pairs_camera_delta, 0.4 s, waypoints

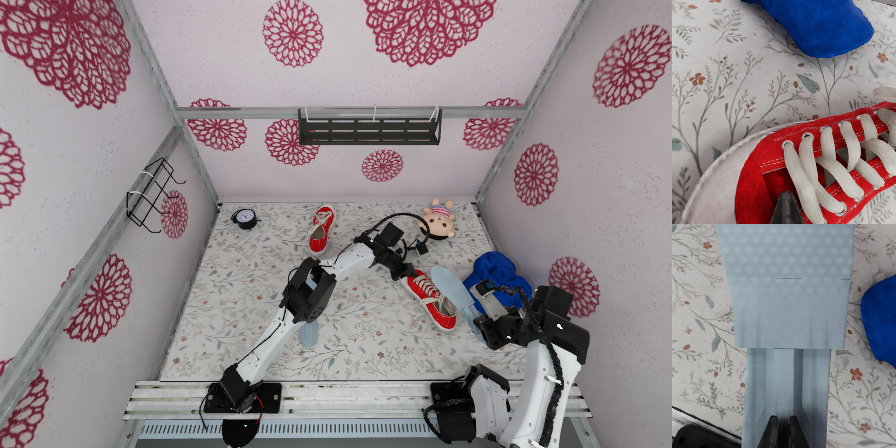R 369 254 719, -21 18 96, 92 -30 26, 7. L 265 171 943, 78 48 41, 4 61 -79, 0. Camera 890, 0 -64 -77

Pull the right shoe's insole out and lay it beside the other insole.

R: position x=+1 y=+2 z=+1 rotation rx=-0.4 ry=+0.6 rz=+0.1 grip=-7 | L: position x=-9 y=-4 z=+5 rotation rx=+0.3 ry=-2.2 rz=-0.2
